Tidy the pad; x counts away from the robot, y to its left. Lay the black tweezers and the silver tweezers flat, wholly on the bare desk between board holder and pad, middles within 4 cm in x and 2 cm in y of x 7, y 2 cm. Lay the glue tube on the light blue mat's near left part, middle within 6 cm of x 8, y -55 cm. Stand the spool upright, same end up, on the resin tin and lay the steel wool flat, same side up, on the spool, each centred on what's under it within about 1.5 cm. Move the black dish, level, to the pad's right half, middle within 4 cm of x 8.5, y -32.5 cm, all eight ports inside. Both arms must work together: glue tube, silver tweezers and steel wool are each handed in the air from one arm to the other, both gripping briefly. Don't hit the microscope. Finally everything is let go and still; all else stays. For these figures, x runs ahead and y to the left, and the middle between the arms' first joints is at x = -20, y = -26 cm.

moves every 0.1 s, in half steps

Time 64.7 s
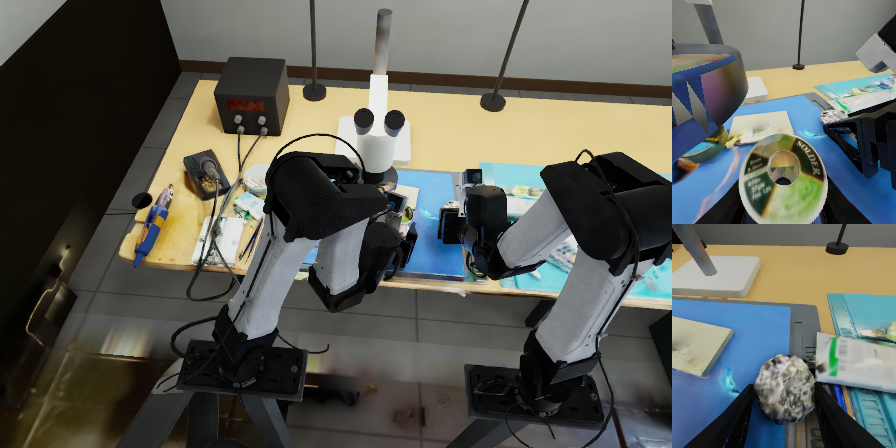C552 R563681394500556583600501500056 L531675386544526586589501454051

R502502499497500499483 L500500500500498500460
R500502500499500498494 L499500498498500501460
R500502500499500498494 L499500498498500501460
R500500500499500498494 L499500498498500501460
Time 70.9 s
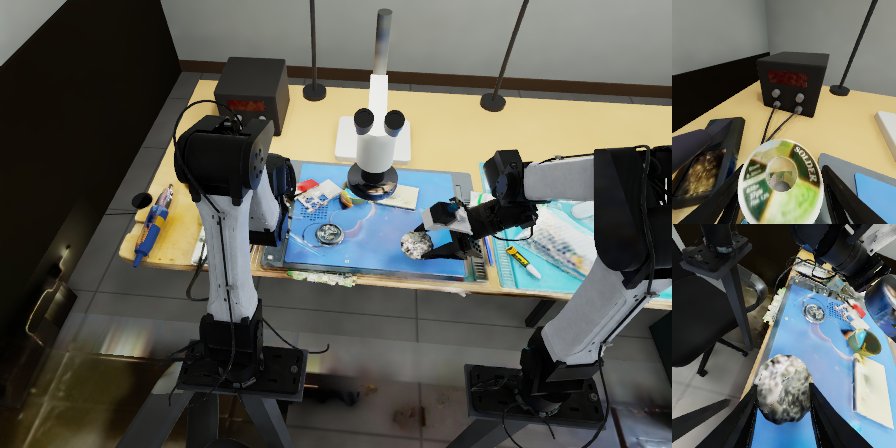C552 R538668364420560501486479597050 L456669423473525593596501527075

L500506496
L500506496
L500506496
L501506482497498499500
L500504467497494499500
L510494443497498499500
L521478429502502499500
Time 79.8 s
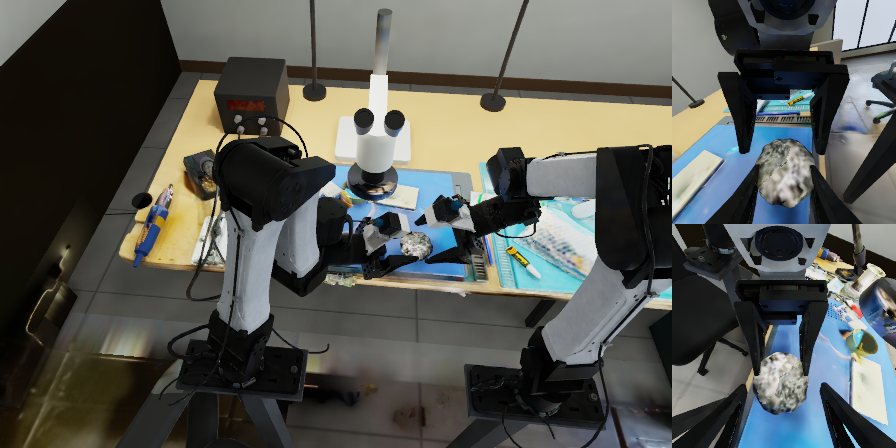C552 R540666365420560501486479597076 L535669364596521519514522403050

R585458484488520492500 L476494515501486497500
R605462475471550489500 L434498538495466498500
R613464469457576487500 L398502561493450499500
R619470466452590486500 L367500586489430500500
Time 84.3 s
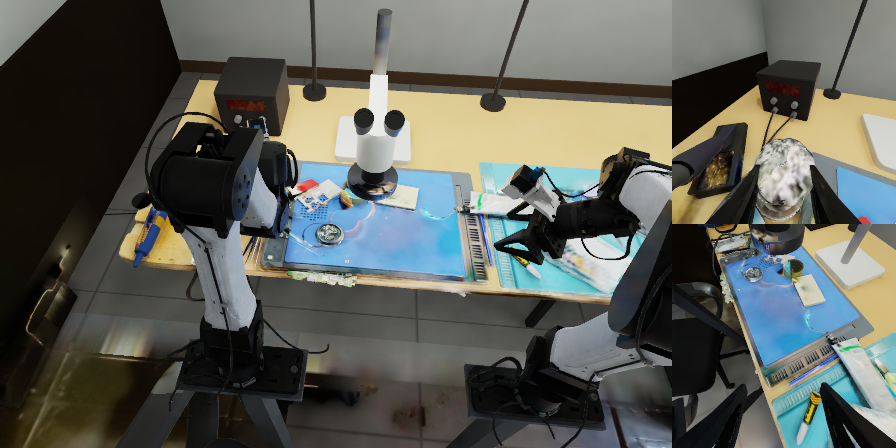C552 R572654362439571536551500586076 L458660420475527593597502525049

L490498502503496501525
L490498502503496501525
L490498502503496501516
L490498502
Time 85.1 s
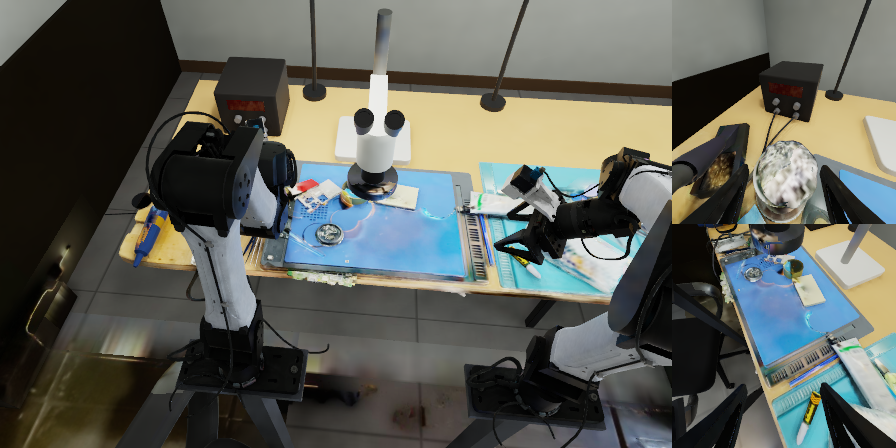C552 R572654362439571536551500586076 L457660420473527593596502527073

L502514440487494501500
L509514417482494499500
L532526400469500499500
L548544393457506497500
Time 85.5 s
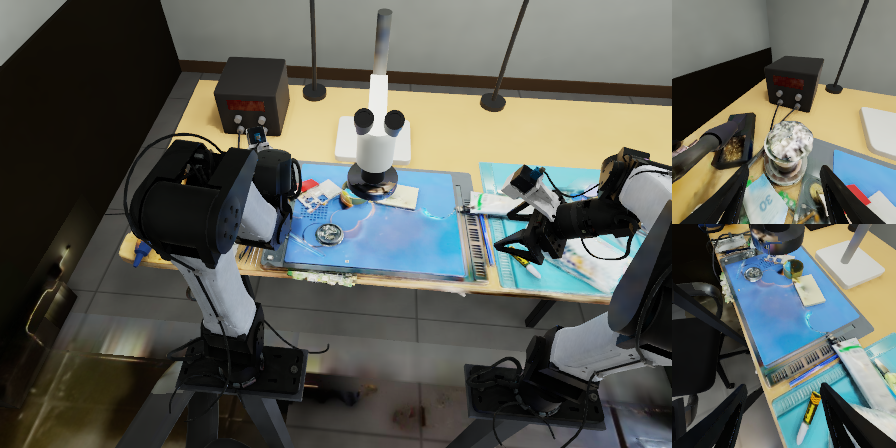C552 R572654362439571536551500586076 L460659409474532591596503527073

L561562383443510495500
L565580372432512495500
L571590361423514495500
L574588357421516494500
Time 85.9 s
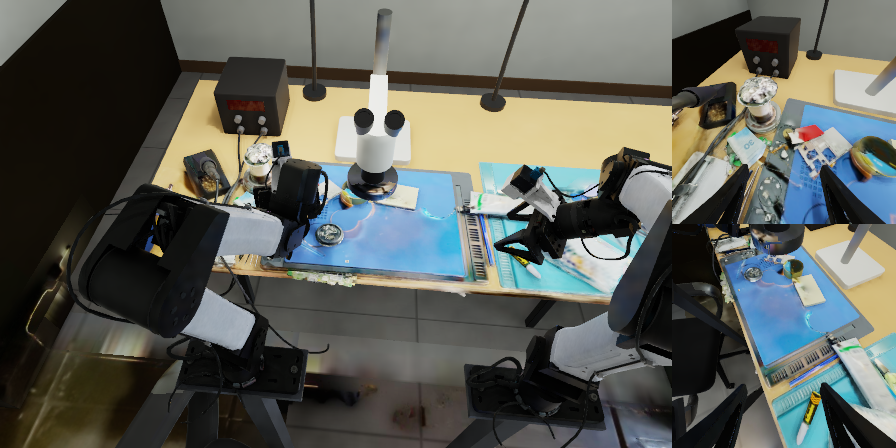C552 R572654362439571536551500586076 L475664394486554583599502515073

L588576369421518494500
L599566379422520493500
L588550412438518495500
L569540443456514500500
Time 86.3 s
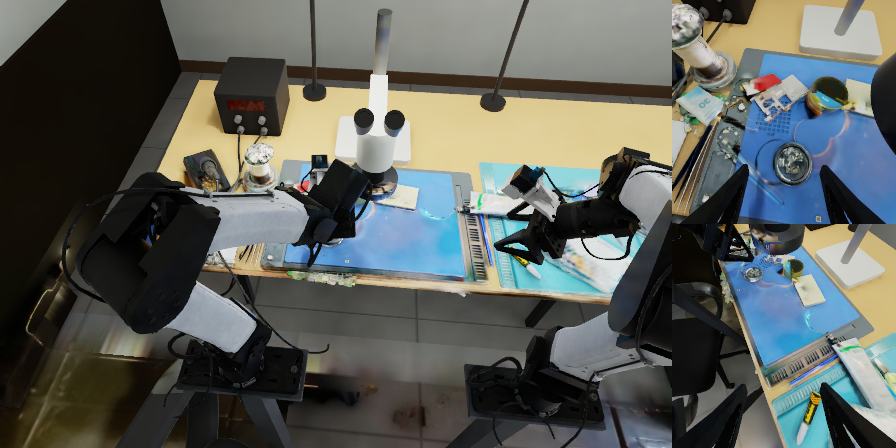C552 R572654362439571536551500586076 L493669381499576565600500501073

L529530463470508502500
L508522474482504504500
L498514477488502503500
L498510481490502502500
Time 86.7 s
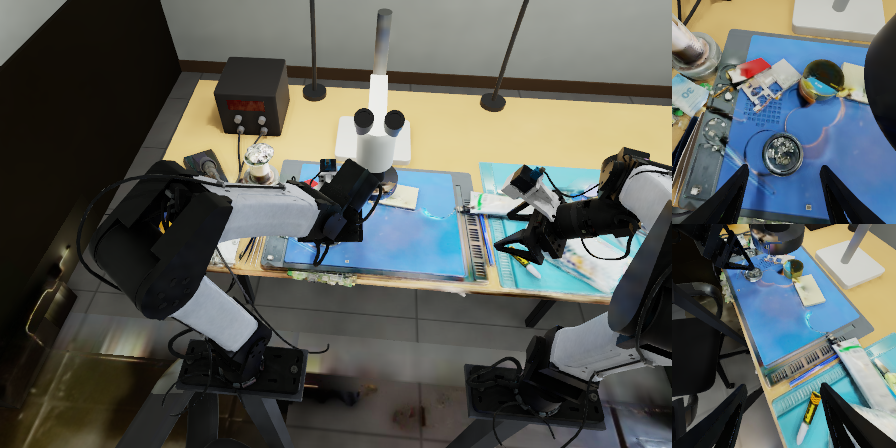C552 R572654362439571536551500586076 L495671379500580560600500500073

L496510482491502504500
L497508484493502503500
L498508486493502503500
L498508486493502503500
L498508486493502503500
L498508486493502503500
L498508486493502503500
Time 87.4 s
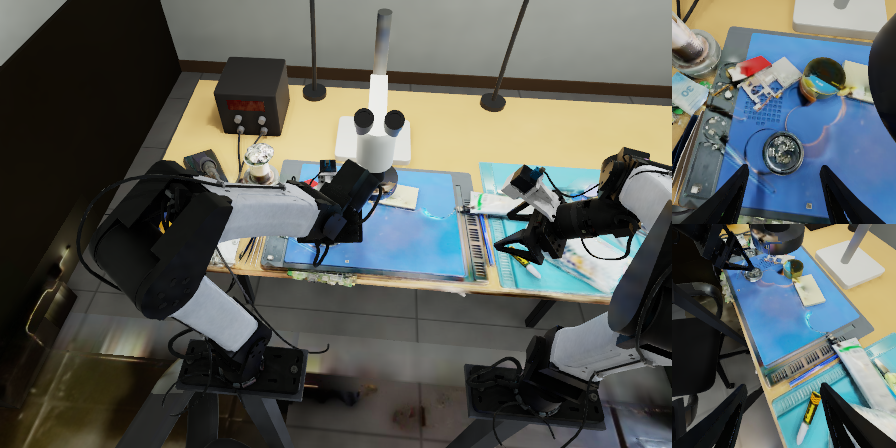C552 R572654362439571536551500586076 L495671379500581559600500500073

L498508486493502503500
L499506487495502502500
L500504491
L500500496
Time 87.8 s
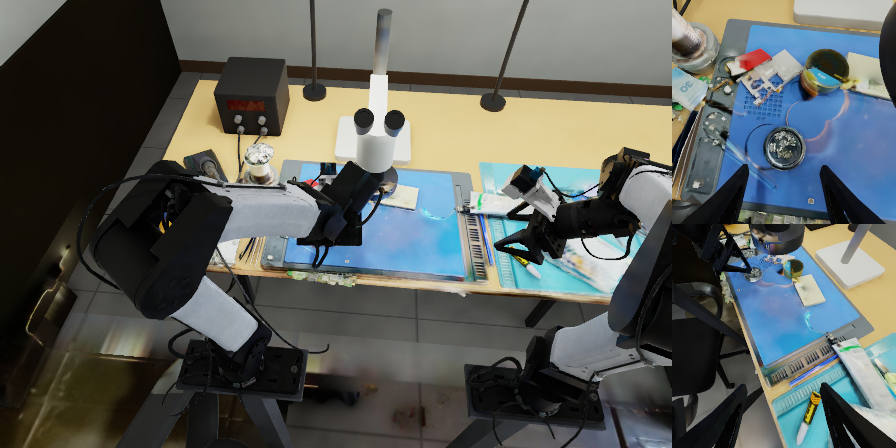C552 R572654362439571536551500586076 L495672377500582557600501499073

hold
hold
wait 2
L509508511503504497500
L515516524506508493500
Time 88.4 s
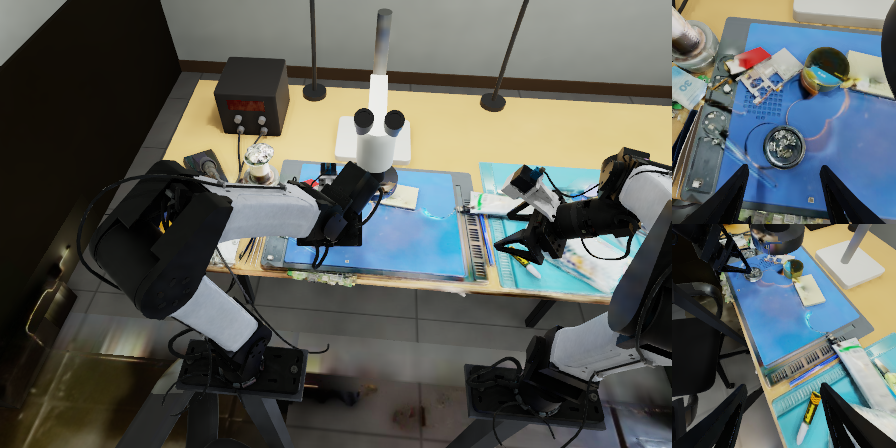C552 R572654362439571536551500586076 L495672378500582557600500499073

L510534533505506496500
L500552535502502499500
L490550522499500503500
L488538512497500503500
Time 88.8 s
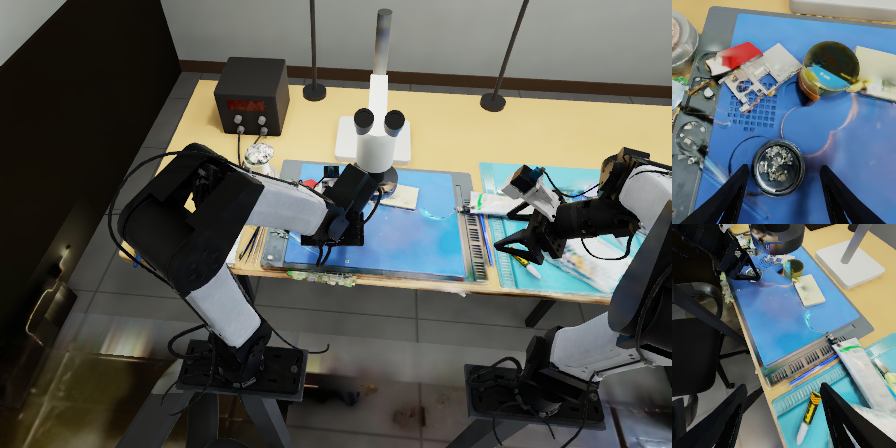C552 R572654362439571536551500586076 L496679382501583556600500498073

L492518506
L491512504
L491512500
L491512500
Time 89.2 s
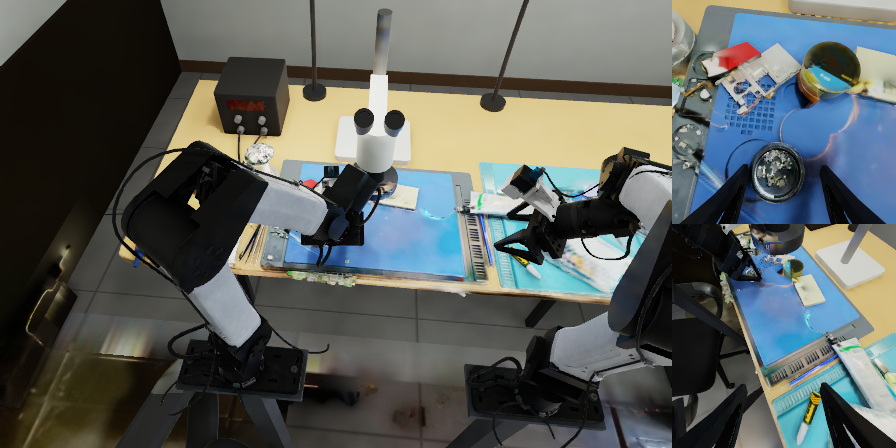C552 R572654362439571536551500586076 L497679382502582557600499498073

L488512499
L488512499
L488512499
L488512499
L488512499
L488512499
L490512498
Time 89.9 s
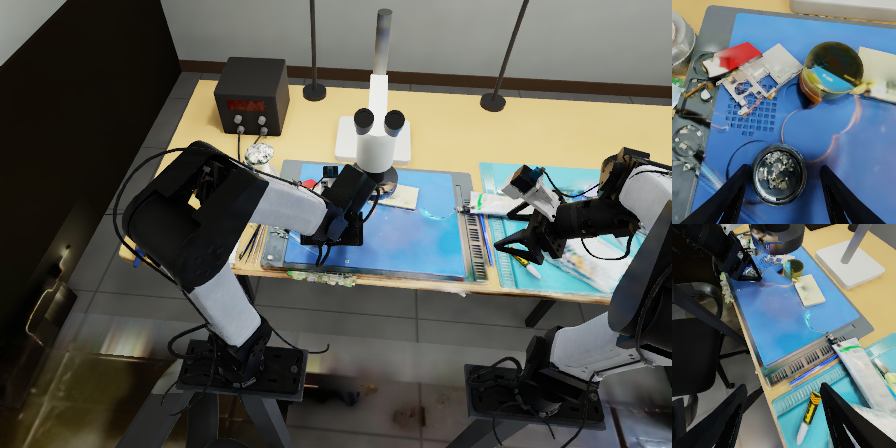C552 R572654362439571536551500586076 L496680382501582557600500498073

L494510496
L497504499
hold
hold
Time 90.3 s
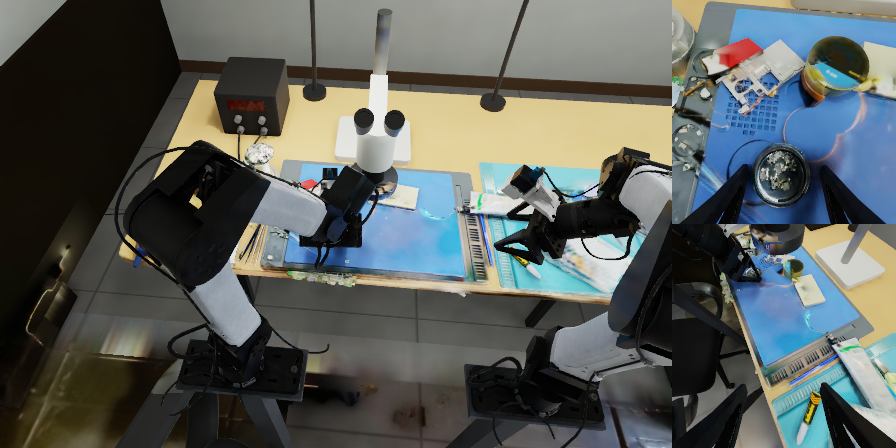C552 R572654362439571536551500586076 L496680382501582557600500498073

L497502499500500500478
L497502499500500500477
L497502499500500500487
L497502499501500502494
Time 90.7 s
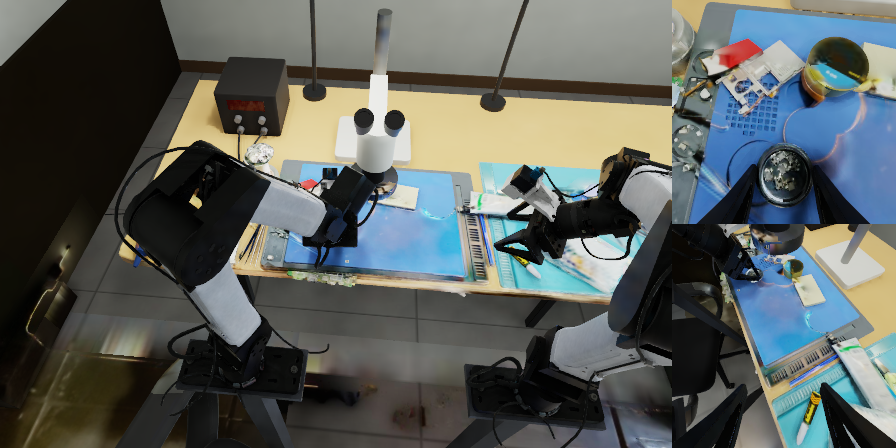C552 R572654362439571536551500586076 L496680382501582557600500498057

L498502496501500502494
L498502496500500500494
L493496490497500503504
L489492481494500507500
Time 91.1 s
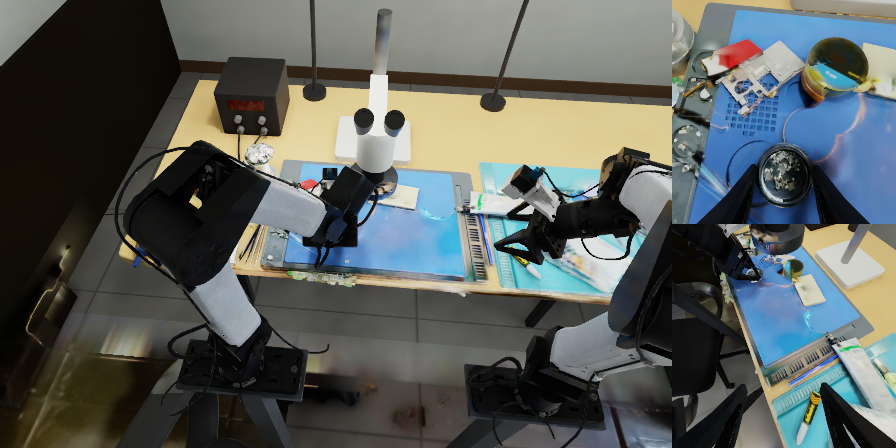C552 R572654362439571536551500586076 L496680382501582557600500498057

L486474465493504508500
L487456451491506509500
L509434441497516503500
L532422435502526499500
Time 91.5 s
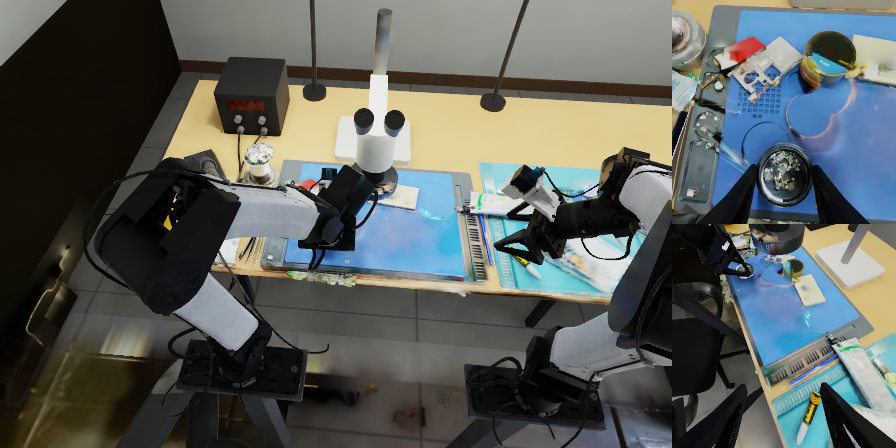C552 R572654362439571536551500586076 L495674376503583555600502492057

L566432437503532497500
L588446443505536496500
L617470458505540496500
L633486473506542493500
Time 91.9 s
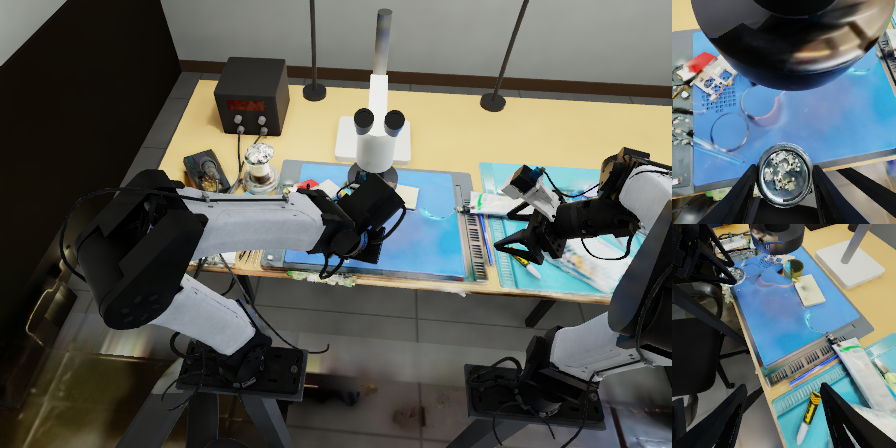C552 R572654362439571536551500586076 L508668367516582555596500472057

L641502496506542493500
L645506510507544490500
L642508528508542488500
L636508540508542488500
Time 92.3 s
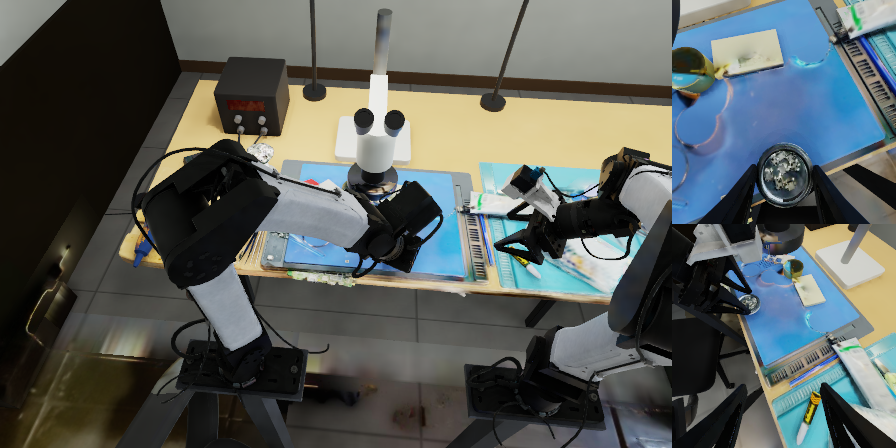C552 R572654362439571536551500586076 L528674367526583549587501451057

L609518543507530490500
L582526542506520493500
L548522529505510496500
L527514516503504497500
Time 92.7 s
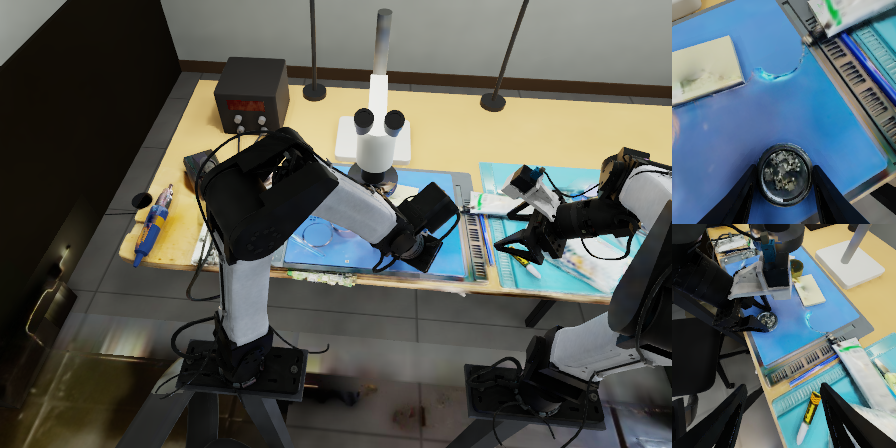C552 R572654362439571536551500586076 L538681372531583546582501442057

L519496509
L513498505
L511498504
L511498504
